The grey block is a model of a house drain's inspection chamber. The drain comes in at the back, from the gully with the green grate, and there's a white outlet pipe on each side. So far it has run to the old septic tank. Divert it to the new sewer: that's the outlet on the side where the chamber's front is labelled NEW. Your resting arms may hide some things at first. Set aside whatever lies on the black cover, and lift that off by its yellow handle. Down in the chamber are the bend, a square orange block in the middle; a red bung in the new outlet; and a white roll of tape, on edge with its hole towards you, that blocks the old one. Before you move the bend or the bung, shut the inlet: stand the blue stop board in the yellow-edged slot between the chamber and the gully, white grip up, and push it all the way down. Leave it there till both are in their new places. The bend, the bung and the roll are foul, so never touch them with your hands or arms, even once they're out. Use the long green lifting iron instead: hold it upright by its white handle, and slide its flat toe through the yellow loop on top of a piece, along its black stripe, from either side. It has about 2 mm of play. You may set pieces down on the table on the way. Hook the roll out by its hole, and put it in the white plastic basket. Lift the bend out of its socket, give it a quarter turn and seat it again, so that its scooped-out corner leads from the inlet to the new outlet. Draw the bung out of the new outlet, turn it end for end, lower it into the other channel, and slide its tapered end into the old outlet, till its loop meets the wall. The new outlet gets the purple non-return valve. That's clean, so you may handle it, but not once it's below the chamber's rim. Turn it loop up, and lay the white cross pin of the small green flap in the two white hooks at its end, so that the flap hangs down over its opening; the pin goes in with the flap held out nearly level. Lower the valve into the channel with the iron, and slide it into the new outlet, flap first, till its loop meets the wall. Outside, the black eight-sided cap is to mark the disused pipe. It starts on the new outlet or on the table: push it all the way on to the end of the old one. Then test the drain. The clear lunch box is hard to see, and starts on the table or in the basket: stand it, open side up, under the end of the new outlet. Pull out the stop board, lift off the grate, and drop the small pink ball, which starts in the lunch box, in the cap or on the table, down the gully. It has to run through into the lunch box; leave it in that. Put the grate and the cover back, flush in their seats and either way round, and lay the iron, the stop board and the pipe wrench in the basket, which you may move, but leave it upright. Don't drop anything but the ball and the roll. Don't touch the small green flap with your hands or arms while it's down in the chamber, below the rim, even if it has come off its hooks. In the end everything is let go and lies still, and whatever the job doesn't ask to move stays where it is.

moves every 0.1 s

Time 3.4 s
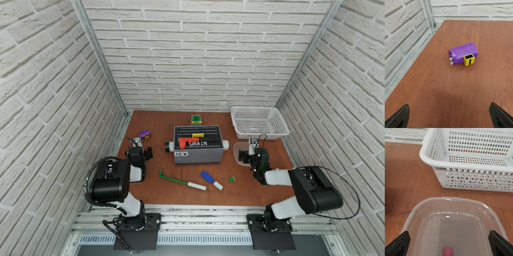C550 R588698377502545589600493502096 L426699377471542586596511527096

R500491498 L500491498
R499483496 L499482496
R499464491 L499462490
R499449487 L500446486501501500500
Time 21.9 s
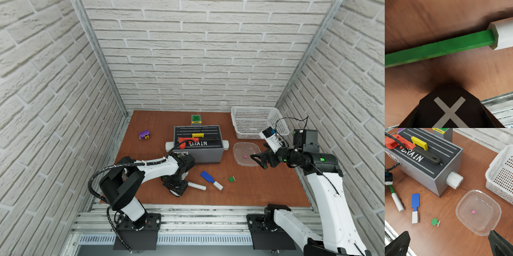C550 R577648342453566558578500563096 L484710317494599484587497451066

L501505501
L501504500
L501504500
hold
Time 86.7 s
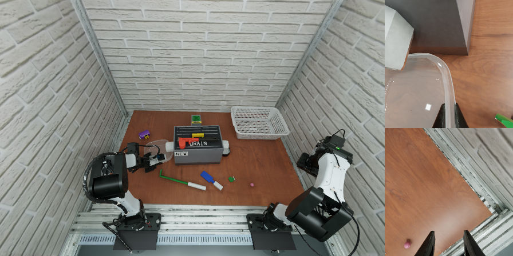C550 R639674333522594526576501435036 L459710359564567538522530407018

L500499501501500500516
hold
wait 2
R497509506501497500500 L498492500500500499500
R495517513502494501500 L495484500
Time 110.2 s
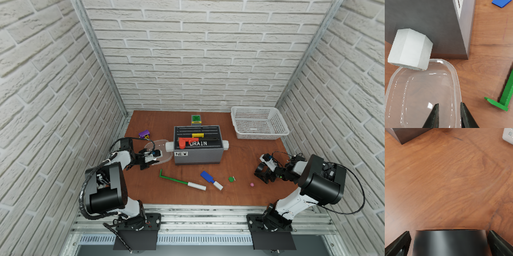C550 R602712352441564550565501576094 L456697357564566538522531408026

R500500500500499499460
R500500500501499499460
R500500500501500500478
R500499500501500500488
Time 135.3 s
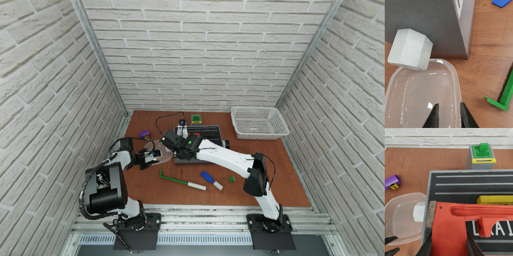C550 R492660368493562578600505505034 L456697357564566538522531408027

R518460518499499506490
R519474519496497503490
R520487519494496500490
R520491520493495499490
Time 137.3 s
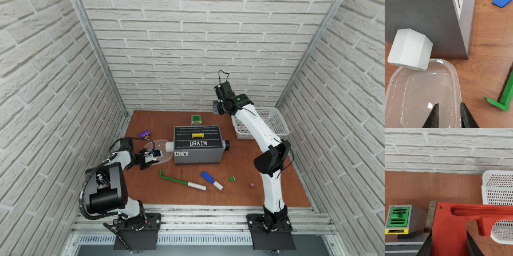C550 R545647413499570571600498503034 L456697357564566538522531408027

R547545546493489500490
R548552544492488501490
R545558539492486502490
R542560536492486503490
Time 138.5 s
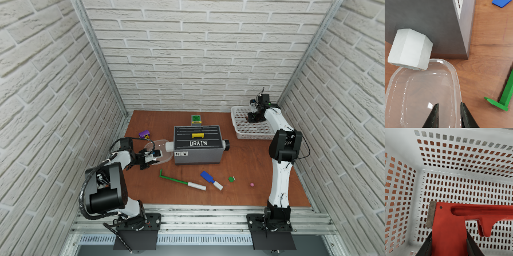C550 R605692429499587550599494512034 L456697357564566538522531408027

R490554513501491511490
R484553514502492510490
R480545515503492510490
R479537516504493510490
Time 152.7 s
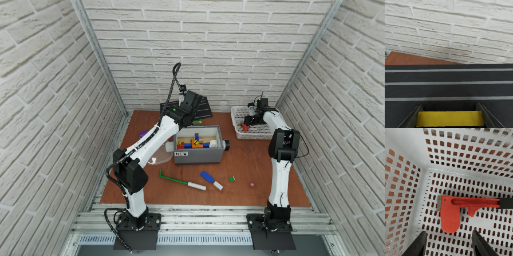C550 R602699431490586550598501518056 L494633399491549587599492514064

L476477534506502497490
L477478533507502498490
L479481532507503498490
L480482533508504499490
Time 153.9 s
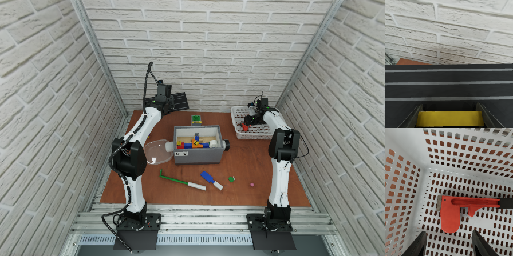C550 R602699431490586550598501518056 L464646425489553584598494517064

L486510527505508502490
L486512527506509502490
L486513526506509502490
L487514525506510502490
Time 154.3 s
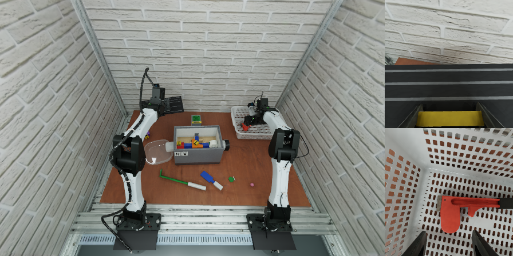C550 R602699431490586550598501518056 L457657430491556583599495514064

L489513524507511502490
L491513523507511502490
L493515522507512502490
L494517521508512502490
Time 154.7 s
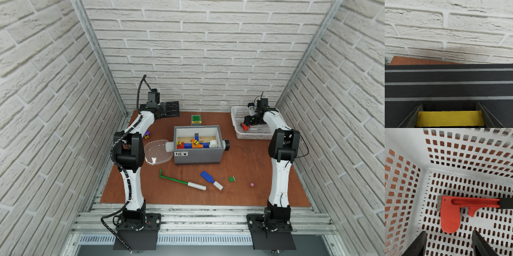C550 R602699431490586550598501518056 L451669434496558581600496508064

L497517519508513502490
L498516518508514502490
L501515517509515502490
L503515516509516502490
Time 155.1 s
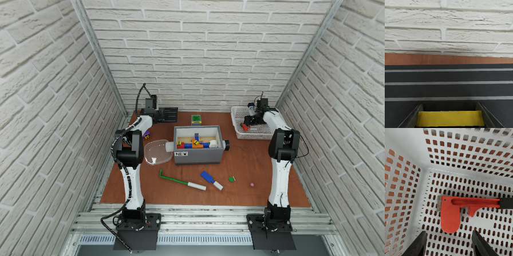C550 R602699431490586550598501518056 L448682436502560580600497499064

L507516514510517502490
L511517514510518502490
L516516512511520501490
L520514512512522501490
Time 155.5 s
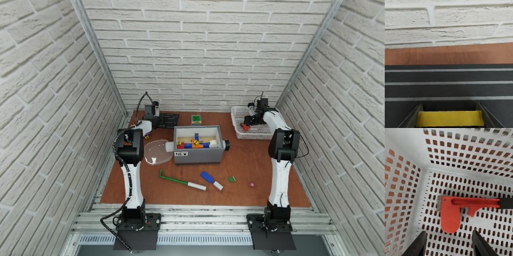C550 R602699431490586550598501518056 L450695436513561578599497486064

L527511512514523501490
L533508513515524501490
L531503519516520501490
L526499526517515501490
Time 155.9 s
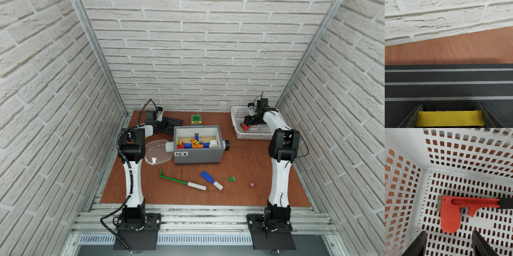C550 R602699431490586550598501518056 L455706437525558577596497471064

L521496526515511501490
L518493526514508501490
L514487523513507500490
L512491518511506499490
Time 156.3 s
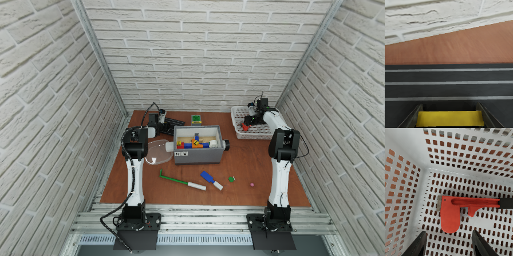C550 R602699431490586550598501518056 L457712441527555579595500468064

L510494514509505499490
L510496511507505499490
L509495509505505499490
L509494508504505499490
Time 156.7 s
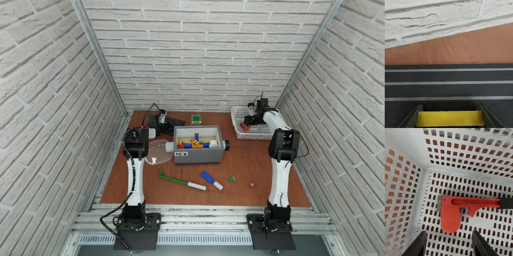C550 R602699431490586550598501518056 L457713442528553580595500467064

L509494507504505499490
L509494506504505499490
L509494506504505499490
L509494506504505499490
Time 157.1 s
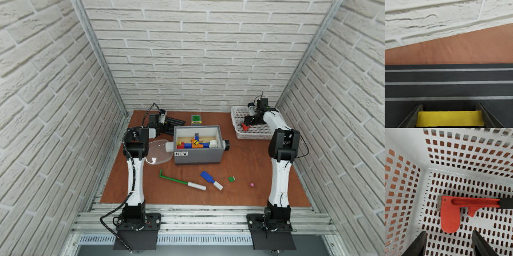C550 R602699431490586550598501518056 L458713443528552581594500467064

L508495505503504499490
L507495503503503500490
L505495502502502500490
L504496502
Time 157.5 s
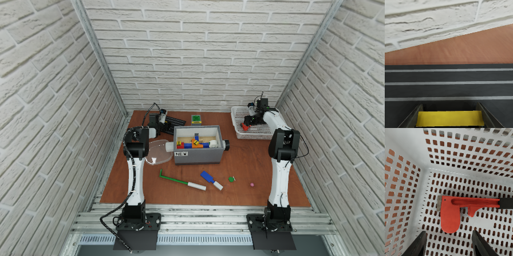C550 R602699431490586550598501518056 L459712443530551580594500465064

L503496502
L502496501
L500496501
L499496501
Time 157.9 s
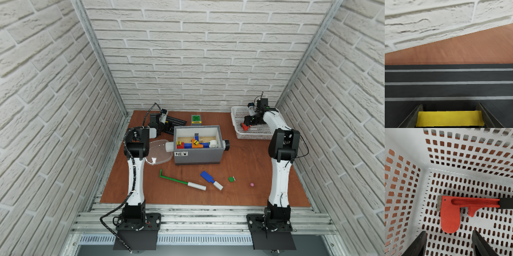C550 R602699431490586550598501518056 L460712443532551580593500463064

L498497501
L497496501
L497497501
L497497501
L497497501
L497497501
L497497501
L498497501501499500519
L498497501501499500519
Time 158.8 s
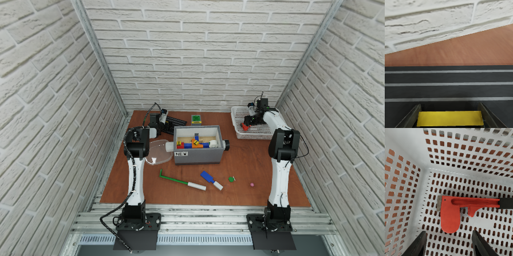C550 R602699431490586550598501518056 L460712444532550581593500463075

L498498501501499500514
L498502498
L498503497
L499504497
L495492490496499500500
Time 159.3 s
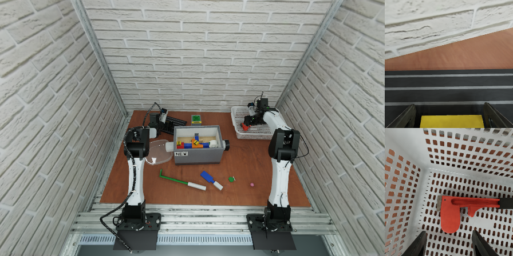C550 R602699431490586550598501518056 L460711444531548582593501464082

L492480483495499500500
L491461478495500501500
L491442478
L500426488503501502500
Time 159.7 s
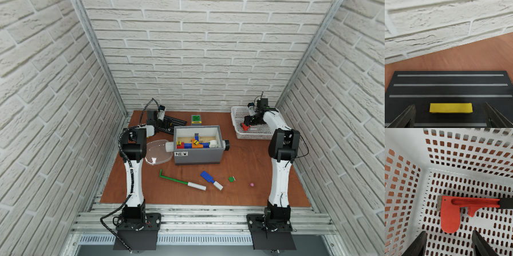C550 R602699431490586550598501518056 L458698440530549582594501465082

L509423495505503502500
L514440496503503503500
L516452496501503504500
L520462491499504505500
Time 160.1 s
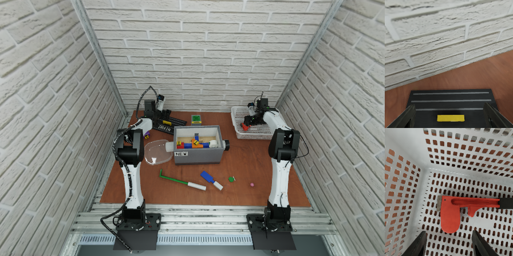C550 R602699431490586550598501518056 L460677440531544584593505464082

L521464490499505505500
L528455485500507507468
L536445481501508508468
L548440473501511510483
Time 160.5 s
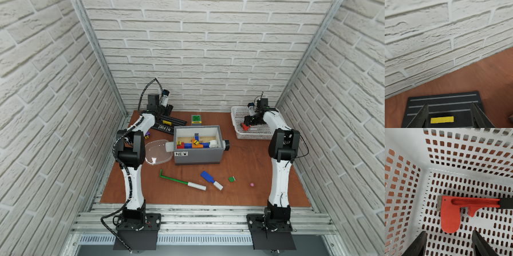C550 R602699431490586550598501518056 L470665438534545583590510458051

L555439466501513512500
L558450458499515514500
L557462453496516516500
L555476448494517518500
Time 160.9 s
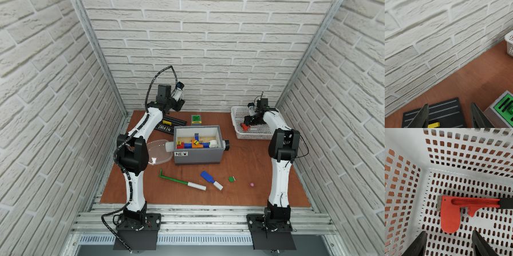C550 R602699431490586550598501518056 L490646427542546578580521444051

L554484444493517519500
L552493438492518520500
L551496435493519521500
L547502432493521523500
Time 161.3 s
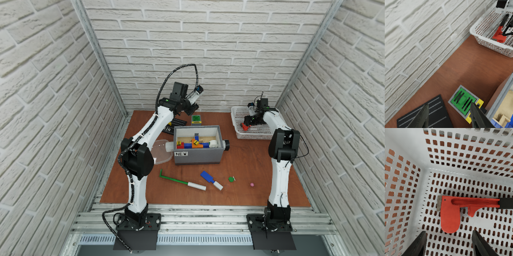C550 R602699431490586550598501518056 L510642410548557566563530428050

L543507430493522524500
L540523430492523526500
L538538431490524528500
L534544430490525529500
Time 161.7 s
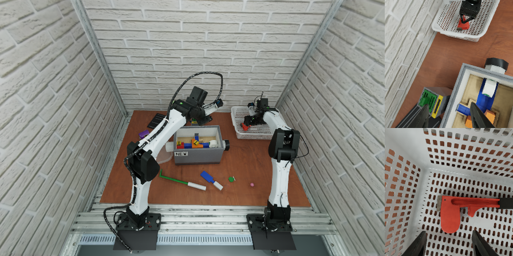C550 R602699431490586550598501518056 L527645388549571551535537414050

L530543430491525530500
L525549430491526531500
L521555430491526532500
L512566429490527535500
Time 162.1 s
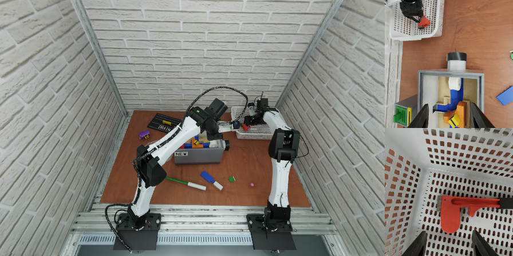C550 R602699431490586550598501518056 L539654366542584535500538408050

L506572429489528536500
L499575431490528537500
L494578432490528538500
L490577438491526536500
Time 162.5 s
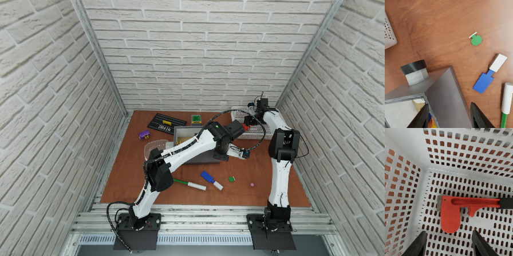C550 R602699431490586550598501518056 L544671345524595520464528411050

L489573444492525534500
L484567453493522531500
L481562459493519528500
L480552466493515524500
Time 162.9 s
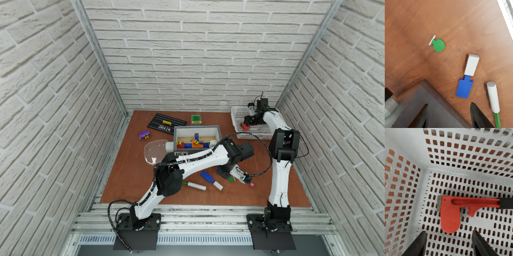C550 R602699431490586550598501518056 L545687331506599513441515421050

L482544470494513521500
L484534477495509517500
L483529481495507515500
L482524486495505514500
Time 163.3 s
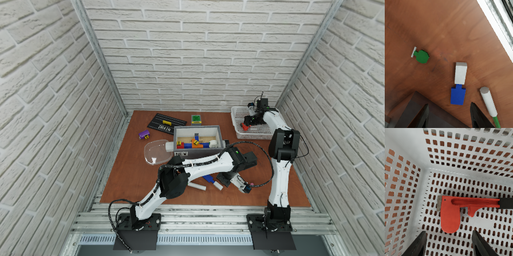C550 R602699431490586550598501518056 L546693326501599512433509426050

L482521490496503513500
L482519491496502512500
L482518491496502512500
L482517491496502512500
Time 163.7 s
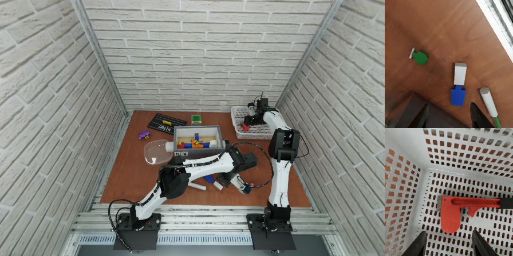C550 R602699431490586550598501518056 L546694326500599512433509427050

L482517491496502512500
L484515492496502510500
L486510494497501508500
L490504496498500505500
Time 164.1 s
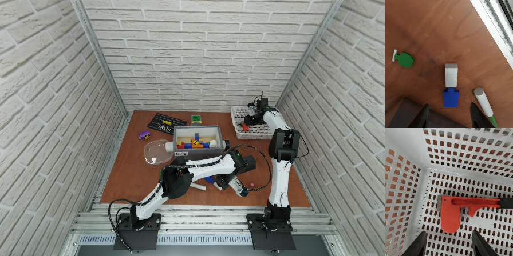C550 R602699431490586550598501518056 L542698324492599509431501427050

L495500498
L498500499
hold
hold
